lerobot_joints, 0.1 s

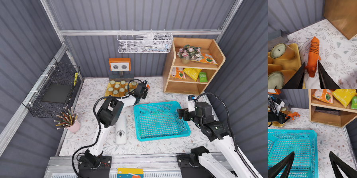R joints 14 42 41 -39 7 4, 253 -262 203, 78 7 -62, 11 -99 2, 89. L joints -35 131 89 5 -10 0, 518 -19 63, 76 -31 -58, -44 -89 -11, 29. Camera -123 60 873, 63 0 -77, -2 -100 -1
{"right_j1.pos": 13.6, "right_j2.pos": 42.0, "right_j3.pos": 41.3, "right_j4.pos": -38.7, "right_j5.pos": 7.3, "right_j6.pos": 4.1, "right_grip.pos": 99, "left_j1.pos": -34.8, "left_j2.pos": 131.2, "left_j3.pos": 89.3, "left_j4.pos": 5.3, "left_j5.pos": -9.7, "left_j6.pos": -0.3, "left_grip.pos": 33}

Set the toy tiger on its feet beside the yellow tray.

{"right_j1.pos": 13.7, "right_j2.pos": 42.7, "right_j3.pos": 42.0, "right_j4.pos": -34.7, "right_j5.pos": 7.4, "right_j6.pos": 4.9, "right_grip.pos": 100, "left_j1.pos": -34.8, "left_j2.pos": 131.2, "left_j3.pos": 89.3, "left_j4.pos": 5.3, "left_j5.pos": -9.7, "left_j6.pos": -0.3, "left_grip.pos": 28}
